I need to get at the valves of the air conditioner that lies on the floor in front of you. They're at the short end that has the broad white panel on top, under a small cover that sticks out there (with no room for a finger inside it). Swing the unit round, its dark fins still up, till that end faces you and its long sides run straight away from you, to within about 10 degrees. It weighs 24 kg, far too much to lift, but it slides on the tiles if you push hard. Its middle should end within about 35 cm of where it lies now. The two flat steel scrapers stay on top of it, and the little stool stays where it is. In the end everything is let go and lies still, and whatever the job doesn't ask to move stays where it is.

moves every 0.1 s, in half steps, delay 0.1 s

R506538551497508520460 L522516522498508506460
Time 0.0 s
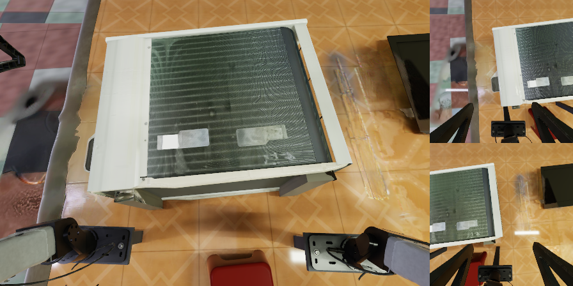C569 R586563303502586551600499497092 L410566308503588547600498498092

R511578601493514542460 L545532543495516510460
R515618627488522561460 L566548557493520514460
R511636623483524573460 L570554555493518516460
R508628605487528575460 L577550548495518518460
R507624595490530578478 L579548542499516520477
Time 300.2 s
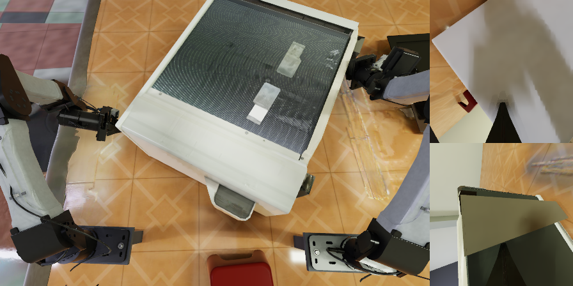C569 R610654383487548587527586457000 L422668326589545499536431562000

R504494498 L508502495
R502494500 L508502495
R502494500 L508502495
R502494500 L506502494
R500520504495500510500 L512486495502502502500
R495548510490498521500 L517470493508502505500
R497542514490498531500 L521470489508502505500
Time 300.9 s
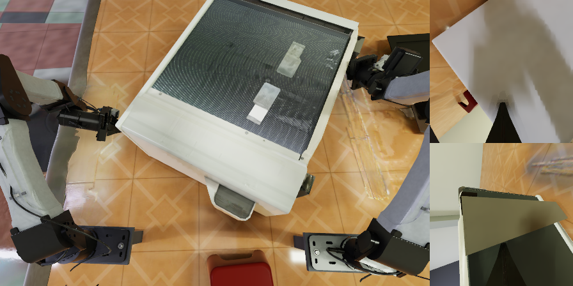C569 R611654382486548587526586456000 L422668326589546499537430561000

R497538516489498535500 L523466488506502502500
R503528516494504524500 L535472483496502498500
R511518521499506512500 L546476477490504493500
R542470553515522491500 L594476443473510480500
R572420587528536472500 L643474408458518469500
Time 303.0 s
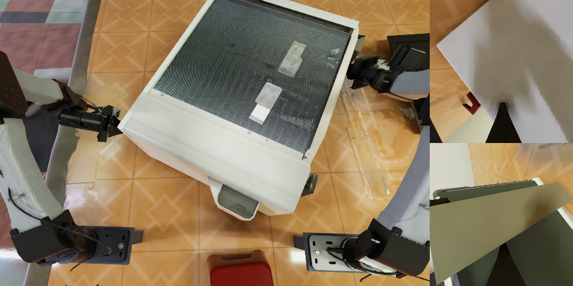C569 R611658384471551581510586449000 L424667325587549498541429557000

R508490549511506491500 L586470452481508481500
R522454584522518480500 L636466420468516470500
R527440600526522480500 L651462413468518468500
R532428613528528478500 L668458402467520463500
R528428612528528480500 L667456406469518462500
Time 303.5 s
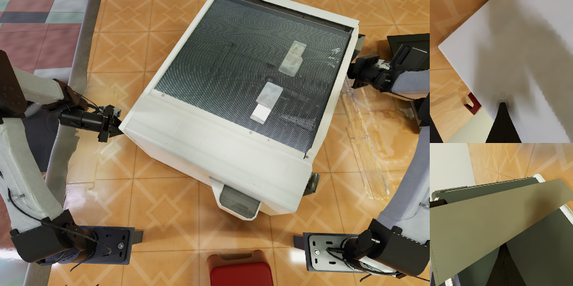C569 R611659385468550581507586450000 L425667324586550497543429556000

R500500500500500500500 L500500500500500500500
R500500500500500500500 L500500500500500500500
R502484506506500494500 L496496502
R495482510504498496500 L496496502
R490490503 L496496502
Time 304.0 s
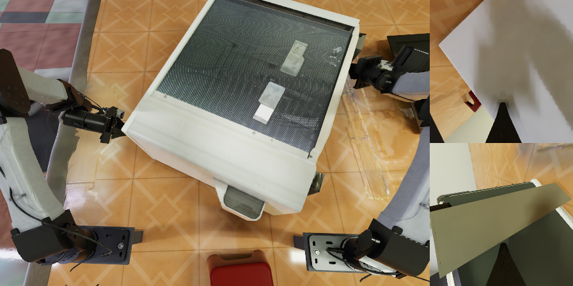C569 R614658385472550582507586450000 L427667323587550494544430556000

R488496501 L496496502
R488498503 L496496502
R479512509498492504500 L502486500
R471528514495488508500 L506478498502496498500
R471524516495484512500 L510478495502494498500
R473526514495484514500 L515478493500494496500
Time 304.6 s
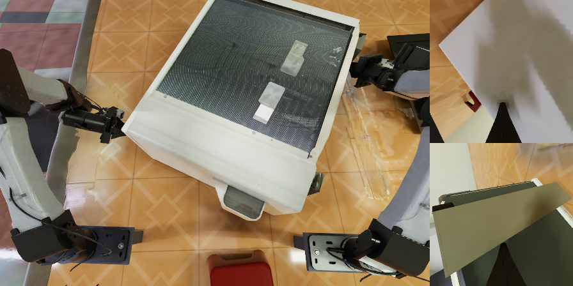C569 R614658385469550581507586449000 L427667323586550495544430556000

R477522518499488508500 L525476488494496494500
R482518521502492502500 L535476483491498489500
R484488557513502489500 L592468451480504474500
R485456595524510478500 L648460419467510461500
R482444609528514476500 L665454412465512457500
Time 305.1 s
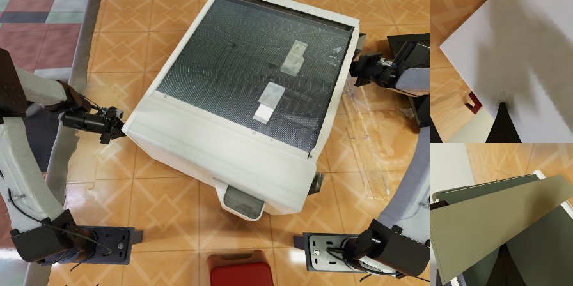C569 R612658386464550579505585448000 L427667323586551497544429555000

R477432625532518474500 L684448403463514451500
R471432622530516478500 L679446407467514452500
R500500500500500500500 L500500500500500500500
R500500500500500500500 L500500500500500500500
R498488526506500494500 L494504498
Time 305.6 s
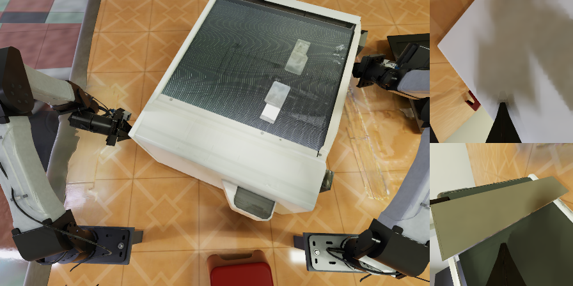C569 R616657385469550581504586449000 L433666320587549491546429554000

R489498519 L496504498
R480518505 L496504498
R478518504498496504500 L498502498
R478518504498494504500
R463554511494490506500 L501498492
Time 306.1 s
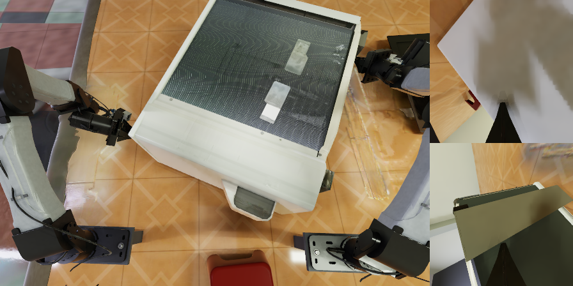C569 R619654388472548583506587452000 L432666319587549490546429554000

R449588518489486509500 L503494486498498500500
R451586518489486509500 L507494484
R457572515489488507500 L509492485500496500500
R465546513492492501500 L519486483498498496500
R469536514496494500500 L531480482493500491500
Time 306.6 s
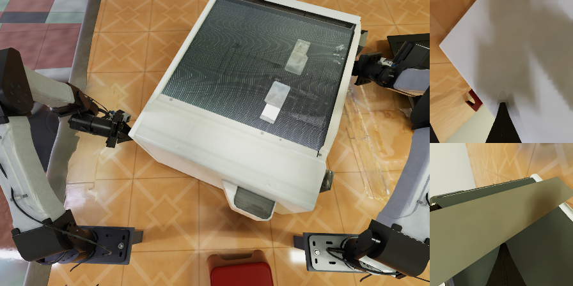C569 R615660389466550580505586449000 L432668318587549492545429554000

R447534544502496494500 L589462456484504475500
R424532575509500489500 L645446430477510458500
R407534588511500489500 L666436426477512452500
R500500500500500500500 L500500500500500500500
R500500500500500500500 L500500500500500500500
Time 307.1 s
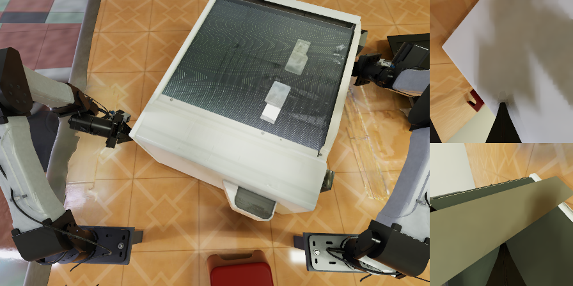C569 R616662389465550579503585448000 L432668318586550491547429553000

R492486505504496496500
R489484507504496496500 L498496502
R486490505 L498496502
R486498503 L498496502
R486498503 L498496502
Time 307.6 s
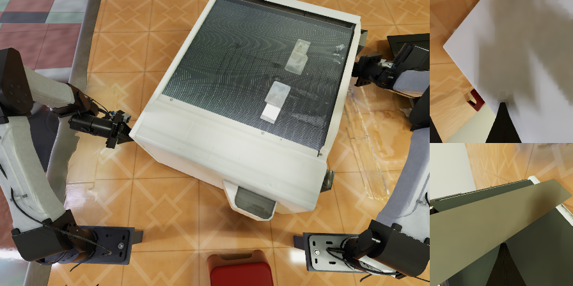C569 R617662389466550580504586449000 L432668318586551491547429553000

R479496509 L504488500
R475496512500496496500 L510478497500498498500
R477492514502496494500 L512478495498496496500
R483490517503498492500 L514478497498494496500
R486480523505500488500 L527476492495496492500
R492472531507504486500 L539472487491498487500
R502444556514514479500 L585460458482500473500
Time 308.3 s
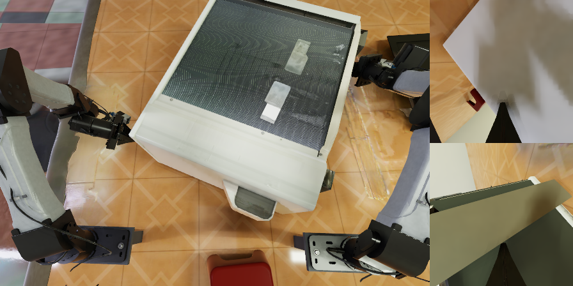C569 R617662389466550580505586449000 L432668317586551491547430554000

R512416581522522472500 L631448431471504458500
R516404589526528470500 L646442424469504454500
R500500500500500500500 L500500500500500500500
R500500500500500500500 L500500500
R498494502 L500500500
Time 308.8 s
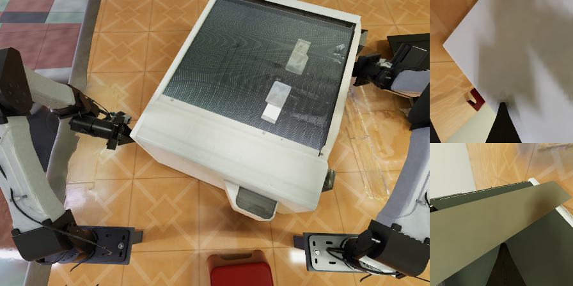C569 R617662390469550581506586449000 L433668317586551491547430553000

R494496504
R495498508502500496500 L506506496494500496500
R495498512502502494500 L510514497492500493500
R495500518503504490500 L512512495492498493500
R496502522501506488500 L517506493492496493500
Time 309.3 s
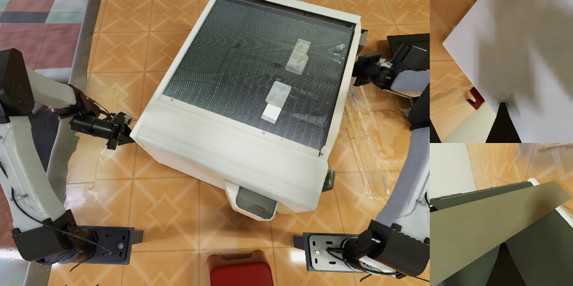C569 R617662390469550581506586449000 L433669316586550489547431555000

R498504526501510484500 L531494486491498489500
R504506530503514482500 L543486481489498483500
R504506530501514480500 L587458458478496468500
R506506531501514480500 L631432435465496451500
R505506538503516482500 L649416431468498446500
R507508547505516484500 L666400426470498442500
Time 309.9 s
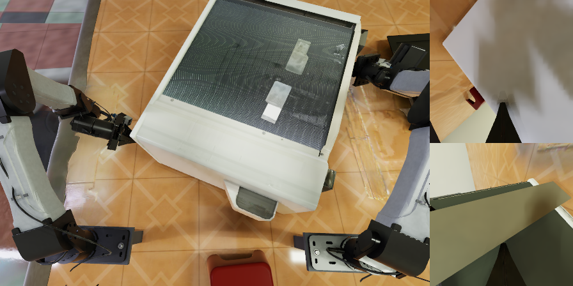C569 R616663390471551581507585449000 L433669316587549489546431555000

R506508551507516488500 L670392428476500442500
R500500500500500500500 L500500500500500500500
R500500500 L500500500500500500500
R495498490 L498512496494500496500
R491498491 L502510494
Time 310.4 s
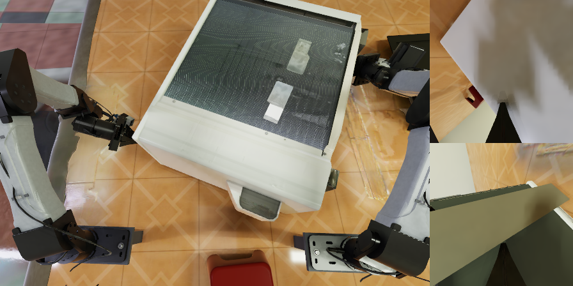C569 R617663391473551582507586449000 L435668315587548487546431555000

R490500493 L500508496
R490506495 L502506496
R488510493 L502504498
R488510493 L502504496
R490508499498500502500 L504502494498498500500
R492506503498502498500 L509500493500496500500
R495504508498504496500 L513500489
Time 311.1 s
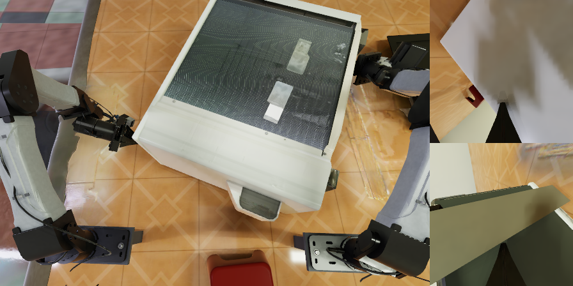C569 R617661391474551582508586450000 L434669315587547487546430555000

R497500512500506494500 L515494487
R499498516501508492500 L523486486494496496500
R501498518501508490500 L531482482492498493500
R505496520501510488500 L580466450476500476500
R509494521503512488500 L630450419461502457500
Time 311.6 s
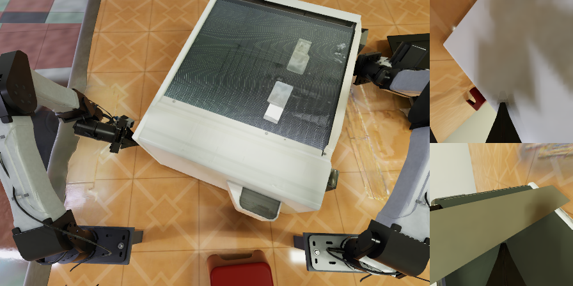C569 R617661391474550582508586450000 L434671314587549490546430554000

R513490541507518482500 L651438413461504451500
R518484561510526479500 L673428404460506445500
R515488565511524483500 L679424409466506443500
R500500500500500500500 L500500500500500500500
R500500500500500500500 L500500500500500500500
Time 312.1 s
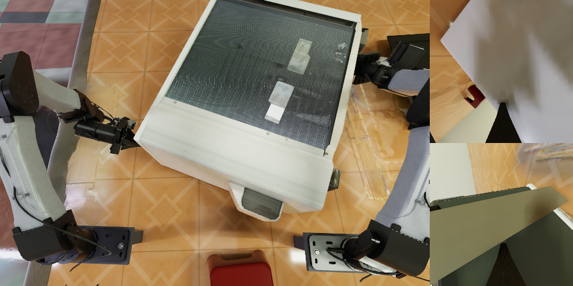C569 R618662392477551582508586449000 L433670314587548488545431556000

R498494494 L517494491498500494500
R494494496 L527492490499502492500
R494494496 L512494495
R492500497 L506496496
R492504497 L504496494
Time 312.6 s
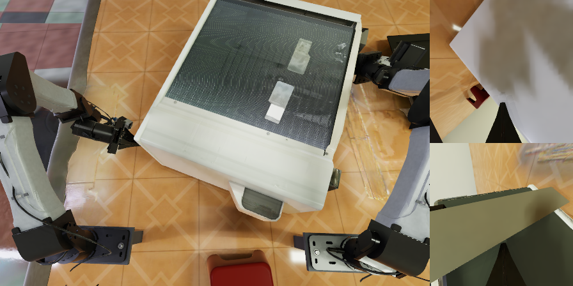C569 R618661391477551583508586450000 L432671314587548488546431556000

R492504497 L504496494
R510504467496498498500 L504496494
R531504436492500495500 L504496494
R542510387487492491500 L506496494
R543516355485486485500 L504498496
R522526333483474479500
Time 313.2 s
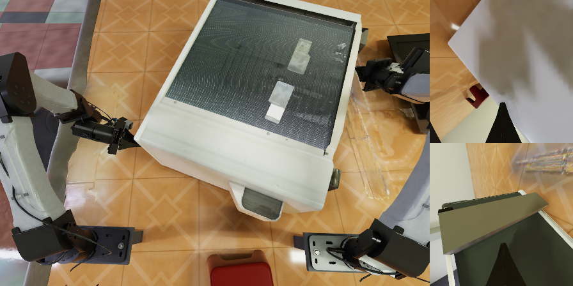C569 R625660379481555581511583446000 L433671313587547488545430556000

R501534328484466475500
R468546331489456479500
R448554338495448486500
R429562340498446494500
R419564342502446498500
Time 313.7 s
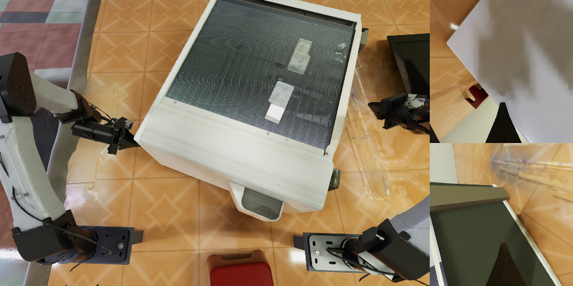C569 R628666344476567571530574440000 L433671313588547489544430556000

R415560343502450496500
R417554346502452494500
R417550348501456492500
R419550348499458492500
R411546347500464500500
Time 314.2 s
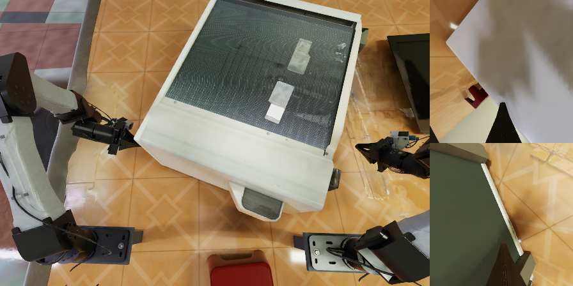C569 R616679310462571559545570445000 L433670313588546489544430556000

R405544347501470508500
R395548344497472510500
R381554341489472511500
R359546343485476519500
R346536350484480527500
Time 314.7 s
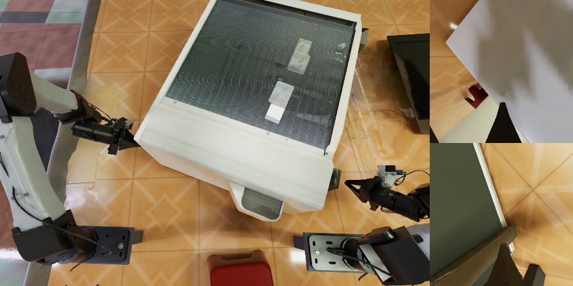C569 R603685279455573551552568448000 L433670313588546489544430556000

R345522398495492538500
R346510443505500546500
R365498486517508547500
R387490512523518544500
R410484528525522538500
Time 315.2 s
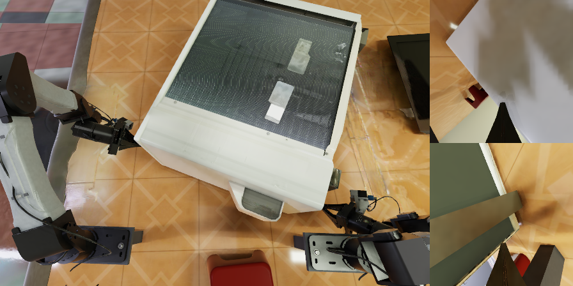C569 R582691263442565549539575447000 L433670313588546489544430556000

R426480531525524536500
R440478530524522534500
R450482526520522530500
R462486523518520523500
R466486520515518521500
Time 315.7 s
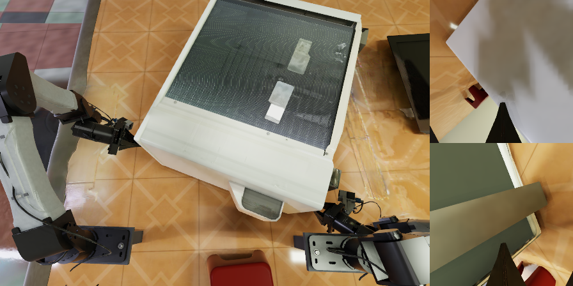C569 R573690267441550563523585453000 L433670313588546489544430556000

R469486516513514519500
R471488514511512519500
R471490510509510519500
R471490508507508517500
R471488506505506516500
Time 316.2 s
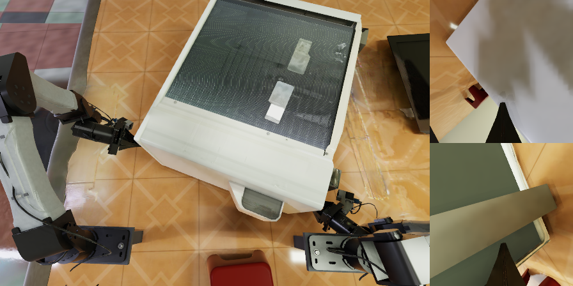C569 R572690269443545568518588457000 L433670313588546489544430556000

R470488504505506516500
R470490502503504516500
R470490502503504516500
R470490502503504516500
R470490502503504516500
R470490502503504516500
R470490502503504516500
R470490502503504516500
R474490502503504512500
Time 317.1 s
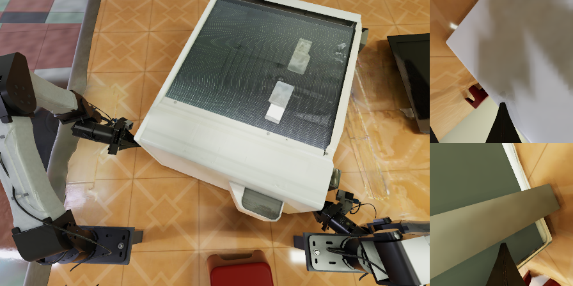C569 R571690270442543570515589458000 L433670313588546489544430556000

R486494503502502506500
R492496501
R494496500
R494496500
R492498499
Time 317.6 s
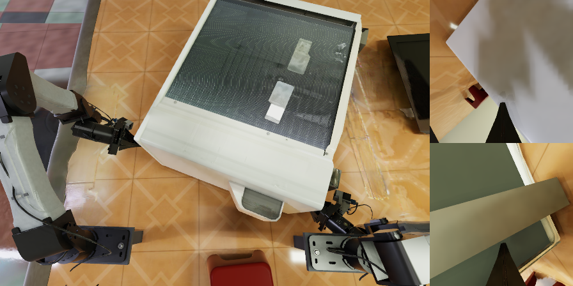C569 R570689270443541571512590459000 L433670313588546489544430556000

R492496499
R492496499
R492498499
R492496499
R492496499
R492496499
R500496504502490496500 L519488493500502498500
R507494509505482488500 L537476489500504496500
R515494511505488488500 L537474491
R525492514507500492500 L528472502502502500500
R525492516508508495500 L538468497498502496500
R527492518508508495500 L547466491495502490500
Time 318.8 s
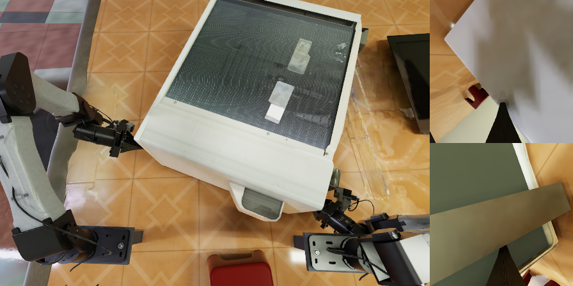C569 R570689271440541569517591462000 L435671311587547489545431556000

R586464552539528487500 L591448466482502471500
R646438589568548479500 L635432442469502454500
R667426596578552474500 L647424436468502450500
R683408604586558472500 L661418432466502445500
R687408604582554470500 L665414436474502444500
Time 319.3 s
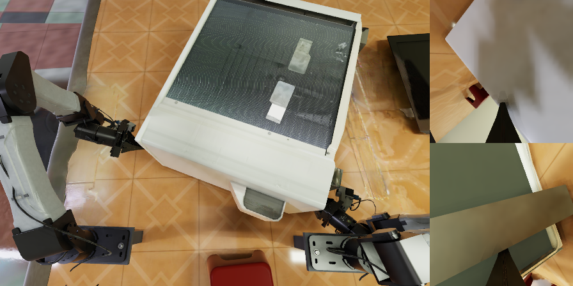C569 R573687273441538572516592465000 L437670310587547486546431556000

R677406601574550473500 L659418441480502446500
R500500500500500500500 L500500500500500500500
R500500500500500500500 L500500500500500500500
R496498500 L507498492496502496500
R496498498 L510494497
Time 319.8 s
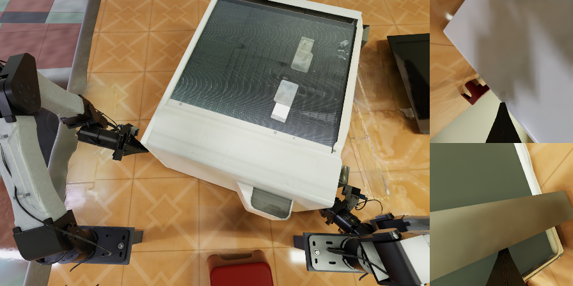C569 R576688274445537575520593468000 L439669307589542485543432560000

R496498498 L504496498
L504498500
L504498500
L502498500
hold
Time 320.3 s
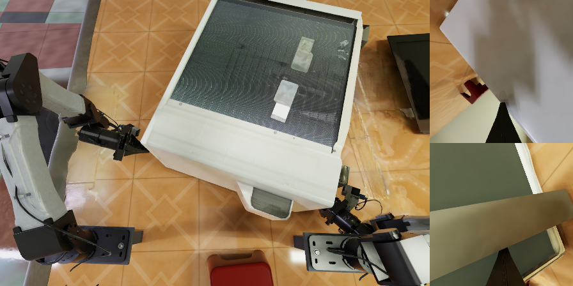C569 R576687274445537575519593468000 L439669307589542484542432560000

L502498500
L502498500
R504504502494498498500 L513492519512508503500
R508506505488496495500 L523488538524514508500
R510502507484496495500 L525486536525514510500
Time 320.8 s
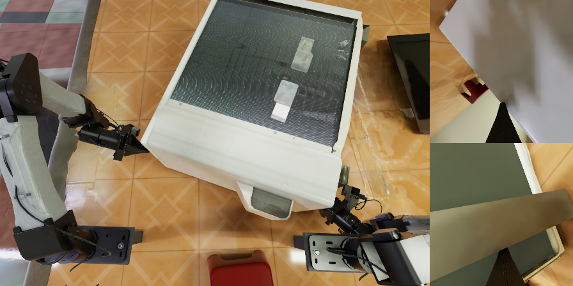C569 R576688274444538574520592467000 L440669307589542484543431559000

R511492509484500497500 L524480526521512510500
R519488515492506497500 L531472510510506503500
R525484520502508500500 L538468499502504494500
R584450562543524493500 L581444484490500471500
R647416603580540480500 L626418471482496449500
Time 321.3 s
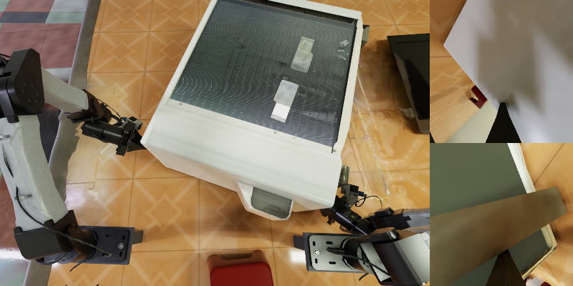C569 R576689274443546568522589459000 L441670311586549484550429549000

R662400612590542474500 L643408468482496443500
R680382619600542473500 L657396467485496437500
R500500500500500500500 L500500500500500500500
R500500500500500500500 L500500500500500500500
R502502500504506502500 L500496504
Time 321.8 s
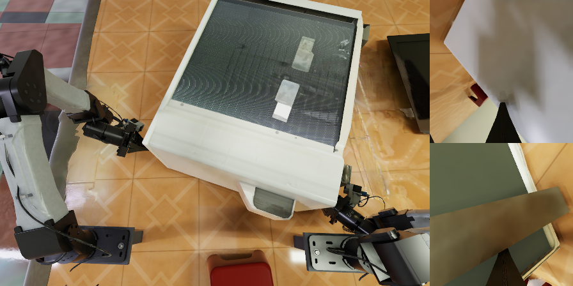C569 R578688275444545569522589460000 L442670309586547482550429550000

R504500504506506500500 L498496504
R504502504506504498500 L498496506
R504500504506504498500 L498496504
R504498504504504500500 L498496506
R502500504504504500500 L498496506
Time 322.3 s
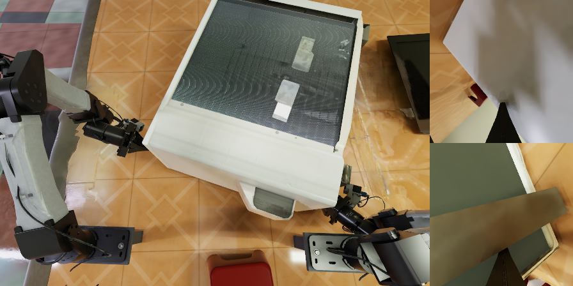C569 R578689275444545570521589460000 L442670309586547482549429550000

R508498507504506496500 L504494504
R511496509506508494500 L508492503
R513492513506510494500 L514490501
R517488517506512496500 L518486499
R584444560547526487500 L576450479490496475500
R651400601590542478500 L633416460478494446500
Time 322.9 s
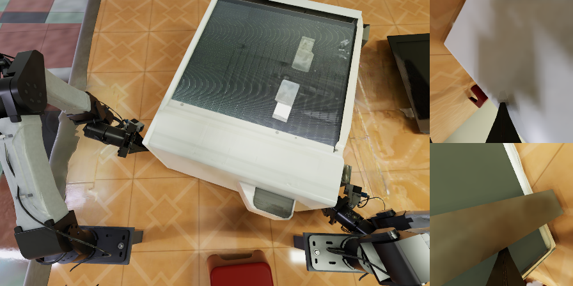C569 R578689275447547570523588459000 L442671309586548483550429550000

R667386608598540475500 L643410462480496442500
R676372613602540475500 L651404463482496439500
R676374613598536475500 L655400465488498439500
R500500500500500500500 L500500500500500500500
R500500500 L500500500500500500500
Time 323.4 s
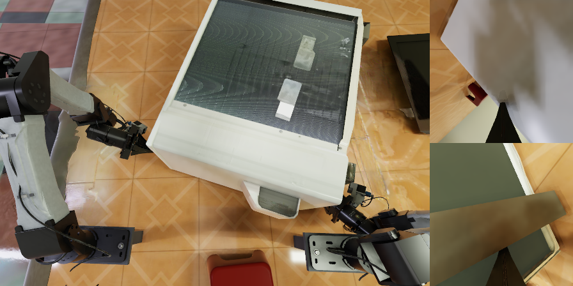C569 R581689276449545573523589461000 L443670307587545481548429552000

R498500500 L508492503
R506502502504502496500 L506494502
R506502502504502496500 L504494502
R506502502504502496500 L504496502
R506502502504502496500 L504496500
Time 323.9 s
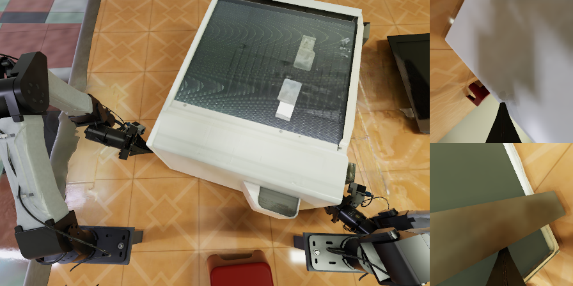C569 R581689276449545573524589461000 L443671307587545482548430553000

R510500505502502496500 L514490505506504502500
R514498507500504494500 L522482508512508505500
R515496509498504496500 L524480508514510507500
R515492511 L517476509514508507500
R519488513502504498500 L522474506508504503500
R525486518506506494500 L528470504504502496500
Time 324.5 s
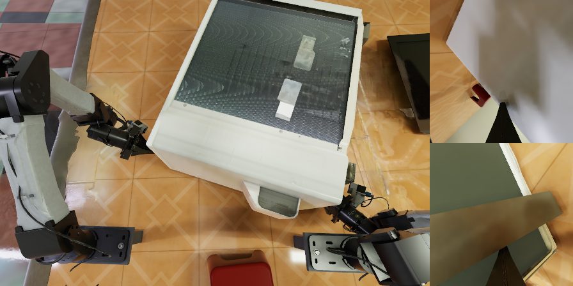C569 R582689276450547572524588459000 L444671307585549480552429547000

R582444558545516483500 L579438490492496469500
R639400598584526474500 L630406473482492443500
R662376610600528469500 L650390473481492432500
R682352621615528468500 L668374472482490420500
R680352623608524470500 L672374474488492421500
